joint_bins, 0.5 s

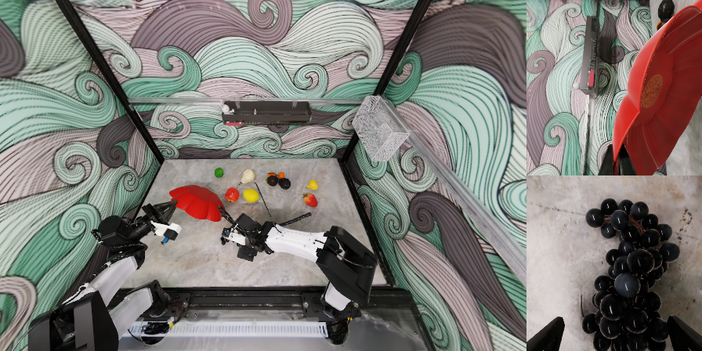R joints 56 98 56 -24 0 -22, 213 11 47, 25 34 -91, 96 -23 18, 93. L joints 24 61 16 45 64 90, 293 267 226, 76 -65 1, 0 -1 -100, 5. Camera -58 -62 799, 65 0 -76, 0 -100 0

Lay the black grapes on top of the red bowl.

127 139 127 140 126 128 254 128 128 128 128 128 128 0
